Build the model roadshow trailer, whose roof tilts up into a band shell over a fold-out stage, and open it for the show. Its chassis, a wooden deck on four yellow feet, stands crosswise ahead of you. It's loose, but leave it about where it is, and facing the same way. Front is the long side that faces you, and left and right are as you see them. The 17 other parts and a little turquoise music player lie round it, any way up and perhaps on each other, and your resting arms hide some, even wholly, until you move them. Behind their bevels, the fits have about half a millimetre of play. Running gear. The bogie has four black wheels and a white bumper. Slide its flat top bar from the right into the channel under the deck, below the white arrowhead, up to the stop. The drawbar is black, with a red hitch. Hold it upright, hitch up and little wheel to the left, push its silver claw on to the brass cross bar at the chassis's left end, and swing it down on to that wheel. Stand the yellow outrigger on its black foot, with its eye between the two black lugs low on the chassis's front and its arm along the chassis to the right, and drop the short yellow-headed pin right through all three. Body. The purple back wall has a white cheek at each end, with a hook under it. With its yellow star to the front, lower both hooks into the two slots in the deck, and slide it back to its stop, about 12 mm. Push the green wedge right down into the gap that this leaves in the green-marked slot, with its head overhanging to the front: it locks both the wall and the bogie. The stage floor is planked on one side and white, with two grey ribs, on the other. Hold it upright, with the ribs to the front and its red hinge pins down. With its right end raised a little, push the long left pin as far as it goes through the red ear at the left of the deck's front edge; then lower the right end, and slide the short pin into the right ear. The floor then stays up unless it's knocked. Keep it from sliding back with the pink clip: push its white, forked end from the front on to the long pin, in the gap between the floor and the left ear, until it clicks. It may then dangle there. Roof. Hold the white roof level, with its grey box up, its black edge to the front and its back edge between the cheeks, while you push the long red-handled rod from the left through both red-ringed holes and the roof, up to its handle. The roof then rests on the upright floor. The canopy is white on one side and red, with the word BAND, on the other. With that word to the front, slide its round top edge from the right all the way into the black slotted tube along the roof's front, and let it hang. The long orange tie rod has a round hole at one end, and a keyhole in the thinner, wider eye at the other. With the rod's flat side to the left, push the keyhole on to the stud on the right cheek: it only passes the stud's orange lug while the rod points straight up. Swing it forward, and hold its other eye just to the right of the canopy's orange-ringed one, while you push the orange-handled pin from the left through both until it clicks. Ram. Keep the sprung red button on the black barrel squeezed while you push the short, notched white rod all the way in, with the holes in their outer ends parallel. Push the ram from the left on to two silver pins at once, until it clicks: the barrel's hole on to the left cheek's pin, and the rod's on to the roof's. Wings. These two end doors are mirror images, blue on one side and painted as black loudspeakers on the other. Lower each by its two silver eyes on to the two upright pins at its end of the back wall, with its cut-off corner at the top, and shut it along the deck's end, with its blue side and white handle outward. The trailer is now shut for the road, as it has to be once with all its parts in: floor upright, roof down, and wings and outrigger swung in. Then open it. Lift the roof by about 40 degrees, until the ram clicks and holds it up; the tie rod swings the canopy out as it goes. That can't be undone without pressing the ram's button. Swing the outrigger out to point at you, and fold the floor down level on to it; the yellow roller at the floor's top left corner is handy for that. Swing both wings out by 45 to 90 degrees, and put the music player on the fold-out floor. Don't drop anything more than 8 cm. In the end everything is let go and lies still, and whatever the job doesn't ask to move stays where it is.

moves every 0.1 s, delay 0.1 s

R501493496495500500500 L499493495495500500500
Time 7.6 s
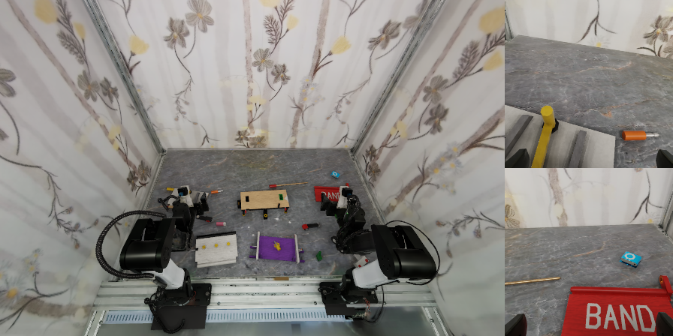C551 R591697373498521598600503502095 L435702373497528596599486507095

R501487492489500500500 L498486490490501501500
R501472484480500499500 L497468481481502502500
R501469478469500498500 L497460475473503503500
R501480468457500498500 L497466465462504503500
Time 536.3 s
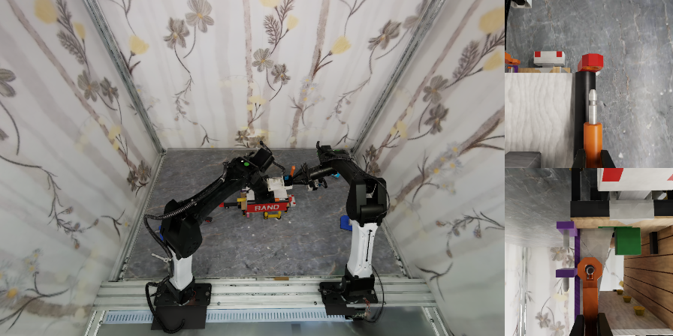C551 R543689384414550493508500400011 L521677352549587503507499400012

R501498500
R500498500
R500498500
R500497500500500500490
R499497499
R498496499
R498496499
R498496500
R499496500
R500496500
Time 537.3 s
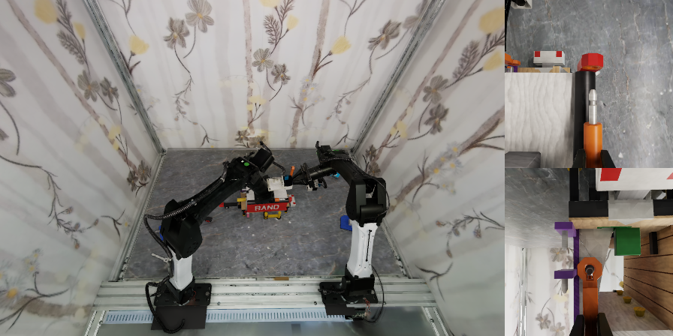C551 R542689383414550492508499400011 L521677352549587503507499400012

R500496500
R500496500
R500496500
R500496500
R500496500
R502496501501501500490
R504497501
R506498502
R509501502
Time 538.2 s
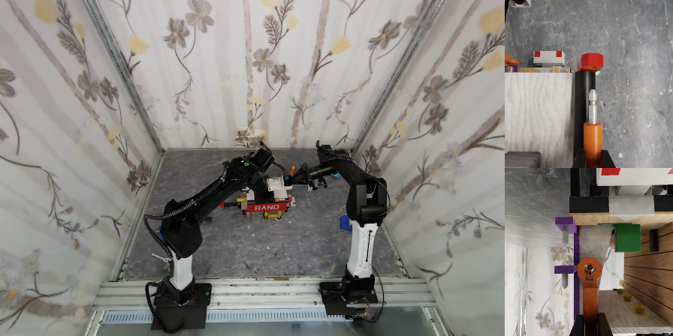C551 R542688383414550493508500400011 L521677352549587503507499400012

R508502501
R509502501
R507502502
R506502502
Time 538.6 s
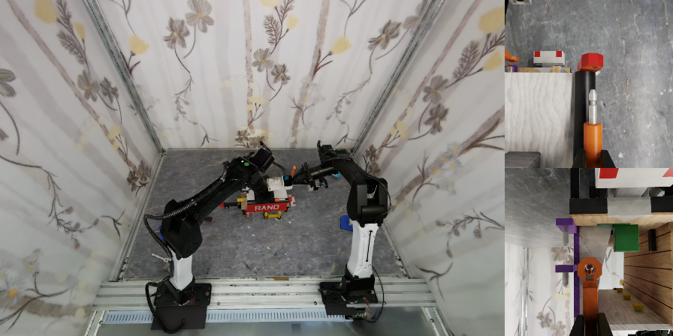C551 R543688383414550493507499400011 L521677352549587503507499400012

R504502502
R504502502
R504501503
R504502503
R504501503
R504502503
R504502503500500500490
R504502503
R504502503
R504502503
R504502503
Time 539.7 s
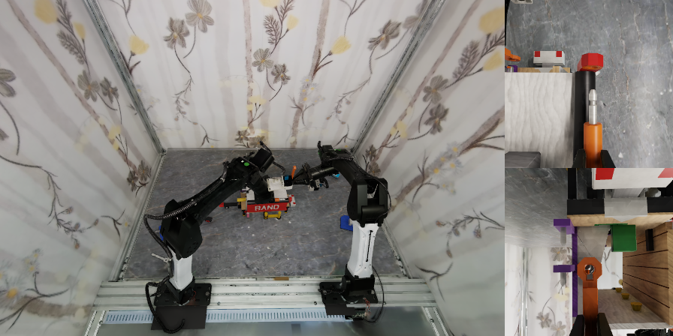C551 R544688383414550493508499400011 L521677352549587503507499400012

R503503502
R502503502
R502503502
R502503502
R502503502
R500504501
R498504501499499500490
R497504501
R495504500
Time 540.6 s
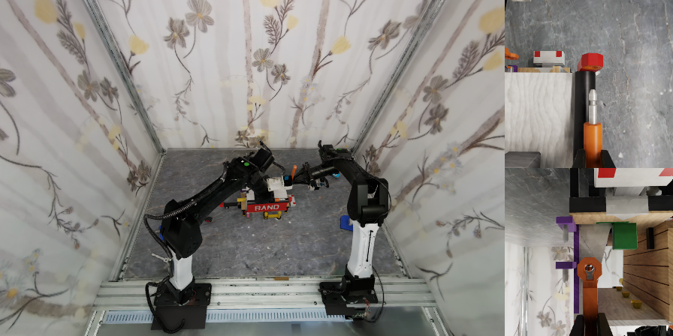C551 R544687383414550493508500400011 L521677352549587503507499400012

R497506500
R498506500
R498506500
R498506500
R498506500
R498506500
R498506500
R498506500
R497506500
R497506500
R497505500
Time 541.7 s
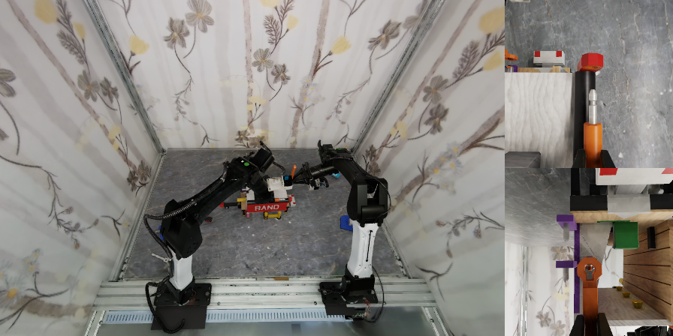C551 R543688383414550493508500400011 L521677352549587503507499400012

R498504500
R499504500
R499504500
R500504499
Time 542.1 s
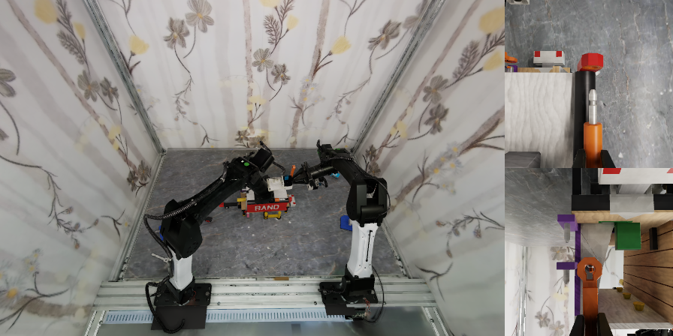C551 R543688384414550493508500400011 L521677352549587503507499400012

R500504499
R500504499
R500504499
R500504499
R500504499
R499504499
R499504499
R498503499
R498502499
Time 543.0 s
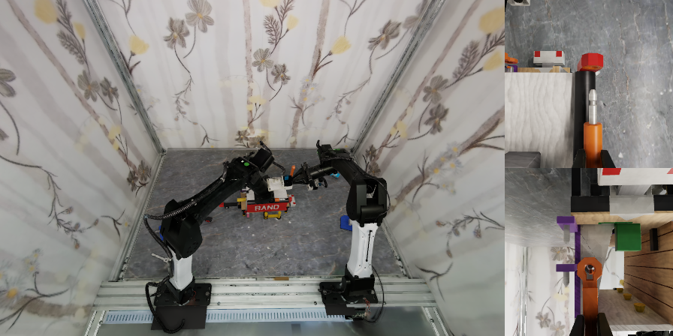C551 R542688384414550493508500400011 L521677352549587503507499400012

R498502499
R499502499
hold
hold
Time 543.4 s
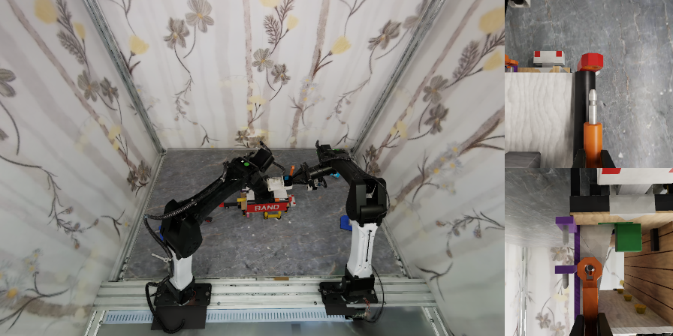C551 R542688383414550493508499400011 L521677352549587503507499400012

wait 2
R499501499
R498500500
R497500500
R496499500
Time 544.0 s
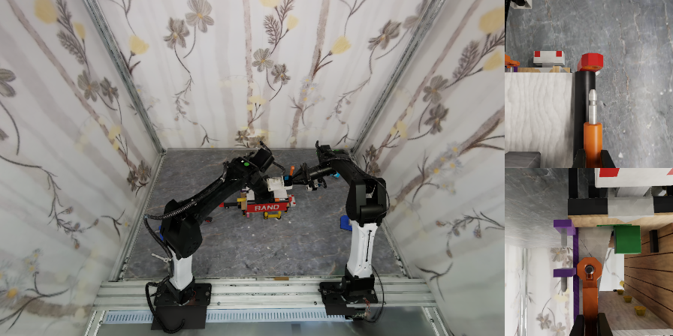C551 R542689383414550492508498400011 L521677352549587503507499400012

R496499500
R496498500
R495498500
R494498499
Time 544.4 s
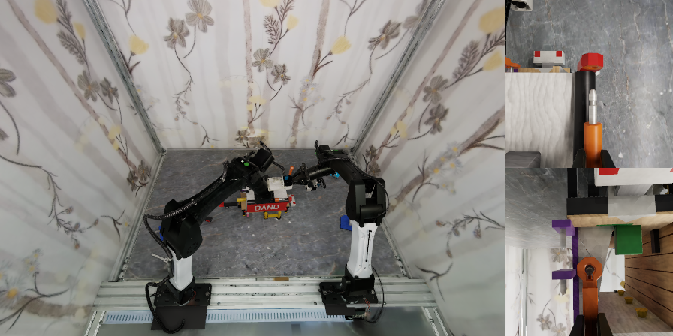C551 R541689383414550492507497400011 L521677352549587503507499400012

R492498499
R500500500500500500490
hold
hold
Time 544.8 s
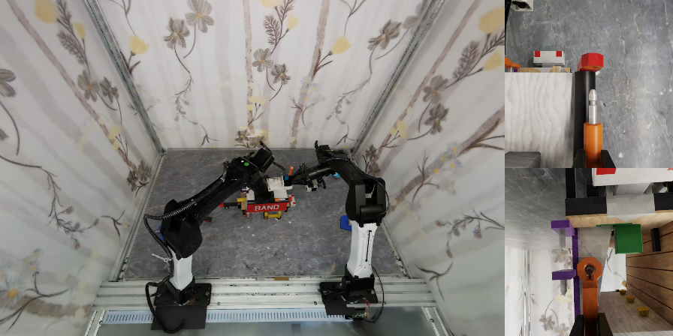C551 R541689383414550492506496400011 L521677352549587503507499400012

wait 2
R499499500
R499498500
R500497500
R500496500
R499496501
R500496501
R499496501
R499496501
R499496501
R499496501
R499496501
R500496501
R500496501
R500497501
R501498500
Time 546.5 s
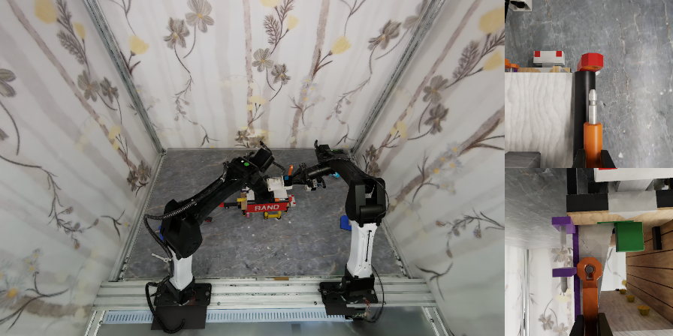C551 R541689383414550492507497400011 L521677352549587503507499400012

R501498500
R500498500
hold
R499498500
R498498500
R497498500
R497498501
R497498501
